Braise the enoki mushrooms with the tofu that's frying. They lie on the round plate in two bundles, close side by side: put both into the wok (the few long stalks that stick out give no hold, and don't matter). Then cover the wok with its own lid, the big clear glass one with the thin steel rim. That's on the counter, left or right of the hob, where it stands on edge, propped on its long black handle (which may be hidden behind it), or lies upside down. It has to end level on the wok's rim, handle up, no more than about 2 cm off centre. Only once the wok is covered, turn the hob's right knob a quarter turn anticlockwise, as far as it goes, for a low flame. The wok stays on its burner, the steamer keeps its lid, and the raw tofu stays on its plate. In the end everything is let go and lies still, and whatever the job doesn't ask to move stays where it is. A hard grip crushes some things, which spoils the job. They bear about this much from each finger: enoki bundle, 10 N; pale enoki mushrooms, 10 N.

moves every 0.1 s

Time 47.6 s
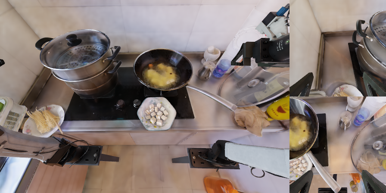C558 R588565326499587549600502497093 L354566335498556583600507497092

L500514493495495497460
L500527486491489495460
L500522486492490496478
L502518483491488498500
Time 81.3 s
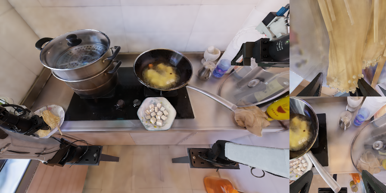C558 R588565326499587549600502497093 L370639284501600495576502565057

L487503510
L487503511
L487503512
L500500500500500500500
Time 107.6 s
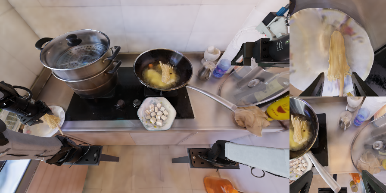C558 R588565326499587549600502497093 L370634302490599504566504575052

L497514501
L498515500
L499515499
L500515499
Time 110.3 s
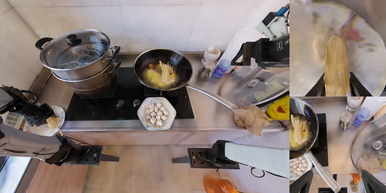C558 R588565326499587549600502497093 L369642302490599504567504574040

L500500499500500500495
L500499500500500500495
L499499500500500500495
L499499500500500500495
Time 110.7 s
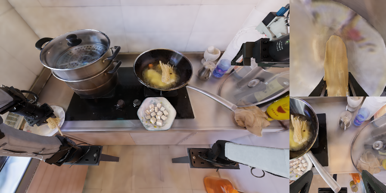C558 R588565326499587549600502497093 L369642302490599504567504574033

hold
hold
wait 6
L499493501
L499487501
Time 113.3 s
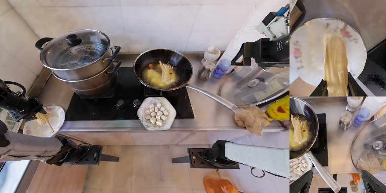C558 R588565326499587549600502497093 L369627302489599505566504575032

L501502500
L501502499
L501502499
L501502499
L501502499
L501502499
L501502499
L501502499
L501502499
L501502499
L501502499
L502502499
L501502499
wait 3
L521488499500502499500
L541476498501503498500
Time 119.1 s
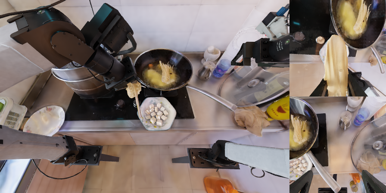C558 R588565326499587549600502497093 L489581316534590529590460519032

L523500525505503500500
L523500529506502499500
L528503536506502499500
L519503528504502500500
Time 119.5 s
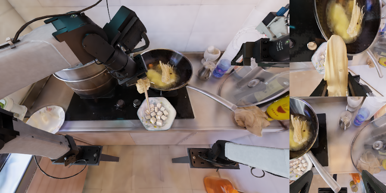C558 R588565326499587549600502497093 L498584323535588530590459516032

L516504531504501500500
L517503535505501499500
L522507541505502499500
L516507531504502500500
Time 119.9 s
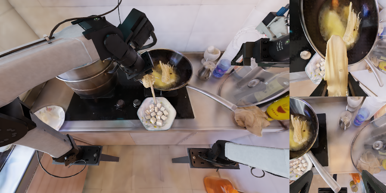C558 R588565326499587549600502497093 L503588333536587533590458514032

L515510530503502500500
L516510532504503499500
L518513538504503498500
L513513529503502500500
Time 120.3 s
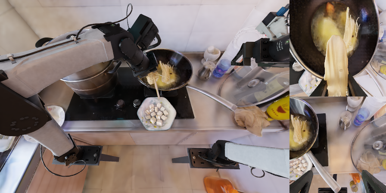C558 R588565326499587549600502497093 L508594342536586535590458512032

L512515527502503500500
L515515530504503499500
L516519536504503499500
L510517527502502500500
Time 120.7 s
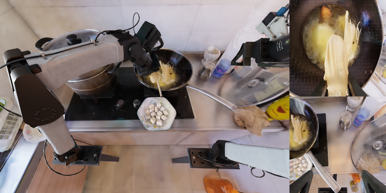C558 R588565326499587549600502497093 L512602350536586537590458510032

L510520525502503501500
L512519527503503500500
L513522529504503500500
L509522526502503501500
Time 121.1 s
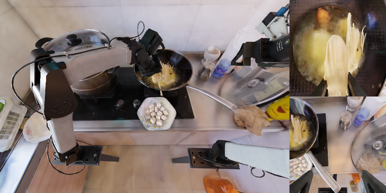C558 R588565326499587549600502497093 L515610356536585538591459508032

L507519521502503500500
L507513518503502499500
L506510515503502499500
L503513512
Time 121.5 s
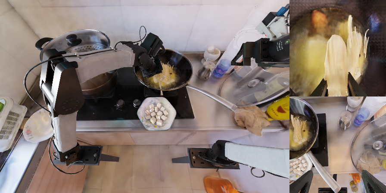C558 R588565326499587549600502497093 L517614361537584539590457505032

L502516510
L501516510
L500515509
L501514509
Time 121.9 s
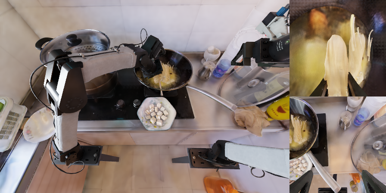C558 R588565326499587549600502497093 L518616362537584540590457505032

L500515509
L500515508
L499513506
L499510505
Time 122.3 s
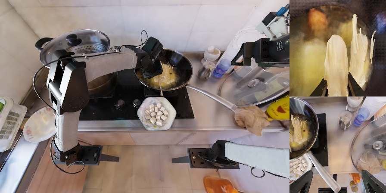C558 R588565326499587549600502497093 L518618363537584540590458505032

L499508505
L499508505
L499508505
L499506504
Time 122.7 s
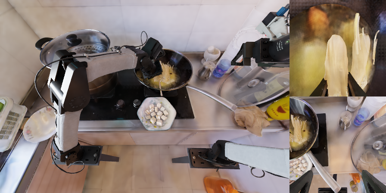C558 R588565326499587549600502497093 L518620363537584539590458505032

L500503503
L500501503
L500501503
L500500502
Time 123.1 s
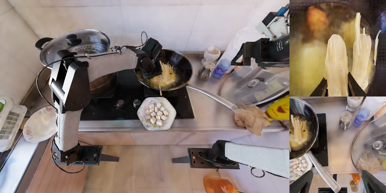C558 R588565326499587549600502497093 L518620364538584538590458504032

hold
hold
hold
R514499494505505501460 L500499501500500501536
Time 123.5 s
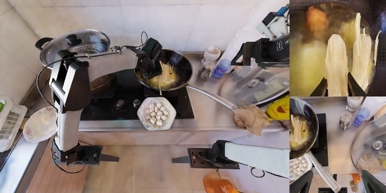C558 R589565326500587549600502496082 L518620364538584538591458504041

R527499487510511503460 L500499501500500501536
R522499486509509503477 L500499500501500500518
R516498486510506503495 L494486494501501500500
R516499489511506503500 L489473487502502501500
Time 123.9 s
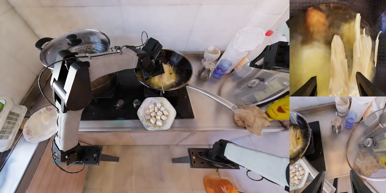C558 R598564322506581558598505483049 L518621364537585537591459504067

R518502488509506504500 L486466484
R517502487510506504500 L488451485508505500500
R519502488512507503500 L492441487513508501500
R516502488511506503500 L493446487513510502500
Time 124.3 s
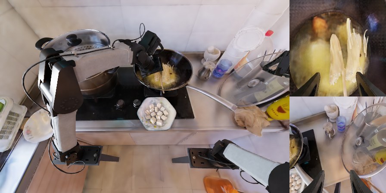C558 R607564317513574566595509471049 L515610361537584540592460497067

R516502488512506504500 L495447486514511504500
R518502488513507504500 L496446486516512504500
R515503490511506504500 L499446487516512503500
R514504490512505503500 L501438485517513502500
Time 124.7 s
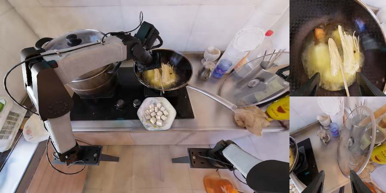C558 R616565313521566573591515461049 L512601360537581545593467484067

R517504489514506503500 L501435483518514502500
R515505490512505504500 L501439485517513502500
R515506491513505505500 L501436484518513502500
R519508492515506505500 L500435483519514502500
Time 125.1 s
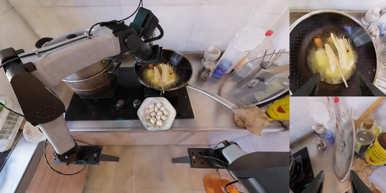C558 R625566308529556578586521453049 L512588359540576551591474468067

R516509492514505506500 L500441482517512501500
R515514494515504508500 L499439481518513501500
R519517496516504508500 L498437480519513502500
R515518497515503509500 L498443480517512502500
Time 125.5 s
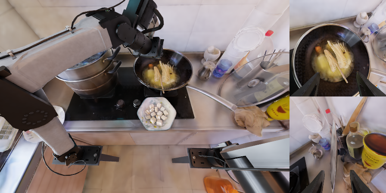C558 R634570304535544582581529450049 L512575357544570557587482455067

R505513500510500509500 L498440479518512502500
R497507502506498507500 L497442479517512501500
R496503503504498504500 L497445479516512501500
R497503502502498503500 L497455481513509500500
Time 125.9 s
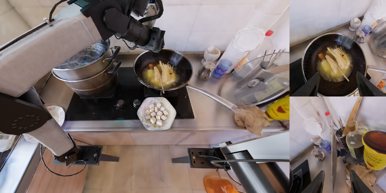C558 R635572304534541585580536451049 L511564354547564561583492444067

R497503501502499503500 L498460482511508500500
R498503501501499503500 L498464482510507500500
R498503501 L498464482510507499500
R499503501 L498465482509506498500
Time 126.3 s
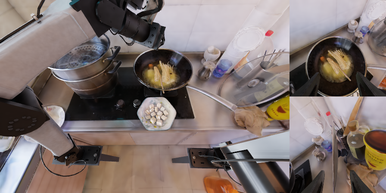C558 R635572304533540586580537452049 L511559353549561562579498439067

R499503500 L498465482509506498500
R499503500 L498466482508505498500
L497467482508505498500
L497468482507505497500
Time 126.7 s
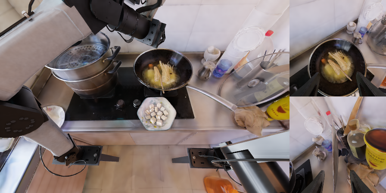C558 R635572304532541586579538452049 L511555353551558563577502436067

L497468483507504497500
L497471483506504497500
L498474484505503497500
L498477484504503496500
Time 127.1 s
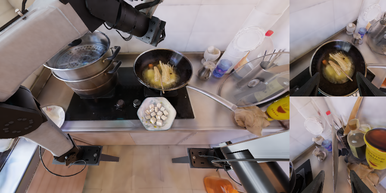C558 R635572304532541586579538452049 L511553352551557564576504435067

L498477485504502496500
L498478485503502496500
L498479485503502496500
L498481487503502497500
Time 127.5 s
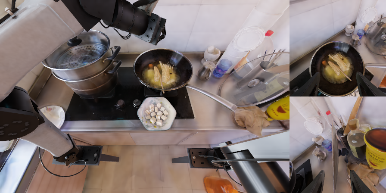C558 R635573304532541586579538452049 L511549350553554565575504434067

L498488492
L500497498
L501503501
L502504501
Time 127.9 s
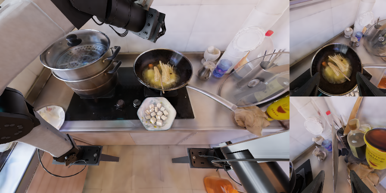C558 R635573304532541586579538452049 L510546348555552565575504434067

L502504501
L502504501
L502504501
L502504501
L502503501
L502503501
L502503501
L502504501
L502504501
L501504501
L501503501
L500502501
hold
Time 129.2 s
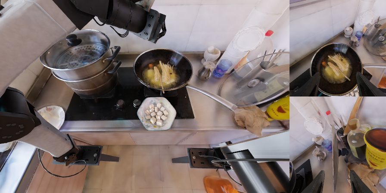C558 R635573304532541586579538452049 L510547348555553565575504434067

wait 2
R504505513499500498500
R506510527499499497500
R507512529498500498500
R508515526
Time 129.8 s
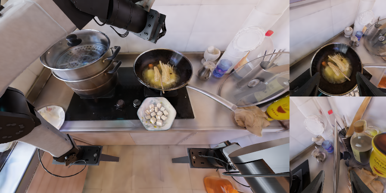C558 R635575311531540586582535455049 L510547348555553565575504434067

R510512522498503500500
R510511520499503500500
R508508514
R507507512
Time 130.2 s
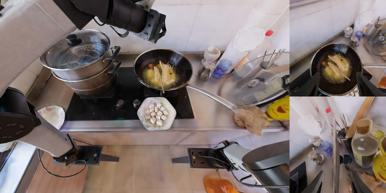C558 R638579318532541585581534453049 L510547348555553565575504434067

R506505512
R505504511
R504504510
R504503509
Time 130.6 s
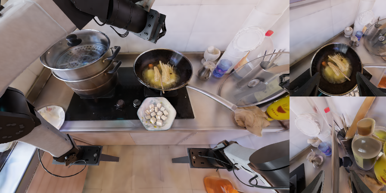C558 R640580321533542585581534452049 L510547348555553565575504434067

R504503510
R504503509
R503502508
R502501505
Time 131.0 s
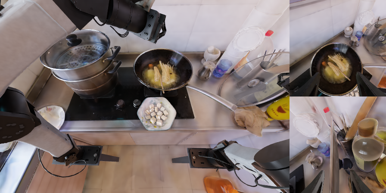C558 R641581323533542585580535452049 L510547348555553565575504434067

R501500505
R501501504
R501501504
R500501504
R500501504
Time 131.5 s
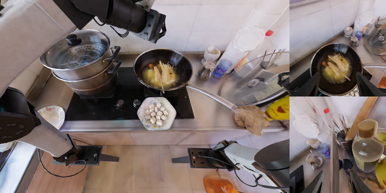C558 R641581323533541585581534452049 L510547348555553565575504434067

R500502503
R500502502
hold
hold
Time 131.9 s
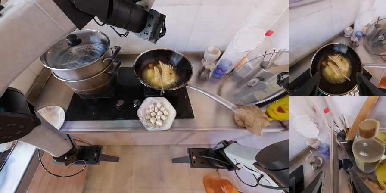C558 R641581324533541585581534452049 L510547348555553565575504434067

hold
R500500501500499500460
R500500501500500500460
R500499500500500499474
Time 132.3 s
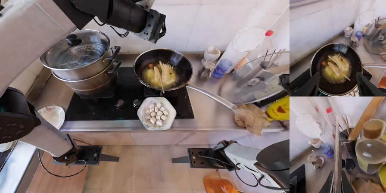C558 R640581325531541586582535454015 L510547348555553565575504434067

R503501496499502499486
R503501496499502500487
R503501496499502500487
R503501497
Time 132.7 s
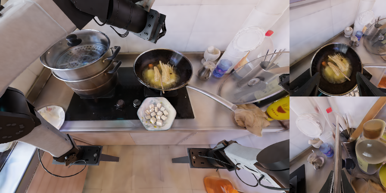C558 R640581325531541586582535454015 L510547348555553565575504434067

R502501498
R502501498
R502501498
R502501498
R502501498
R502501498
R502501498
R502501498
R502501498
R502500498
R502500499
R502500499
R502500499
R491491498
R480481497
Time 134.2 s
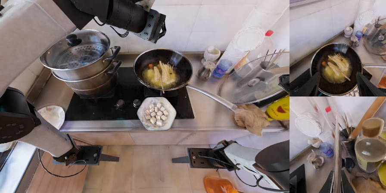C558 R639581324532543584580535452015 L510547348555553565575504434067

R471470497501500498490
R467460500503498496490
R462442497508494487490
R458424495512489479490
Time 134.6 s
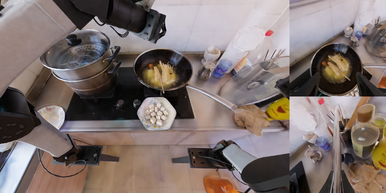C558 R632581318538552577575532442015 L510547348555553565575504434067

R465426500514487479490
R474430508516486480490
R470425510517484476490
R472430511516485479490
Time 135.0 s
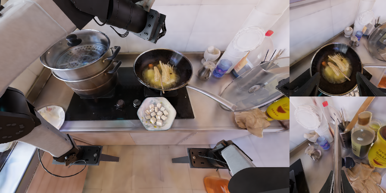C558 R628577315541549577579524443014 L510547348555553565575504434067

R473432511516485481490
R467425508517484477490
R469426509518484479490
R471428509518485480490
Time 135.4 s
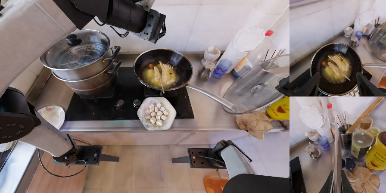C558 R626574314542547577582516445014 L510547348555553565575504434067

R475432511519486483490
R466428513520483478490
R466428513520483479490
R467429512520483481490
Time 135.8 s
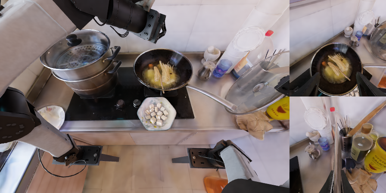C558 R624572314543544579584511447014 L510547348555553565575504434067

R471434511519485485490
R464430512519482479490
R464431512520482479490
R466431511520483481490
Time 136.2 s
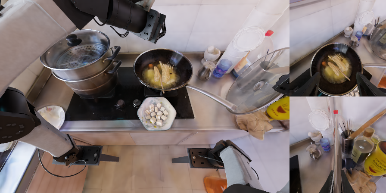C558 R622570315543541580587506450014 L510547348555553565575504434067

R471434509519485484490
R462434512519482478490
R462434512519482479490
R465434510519483481490
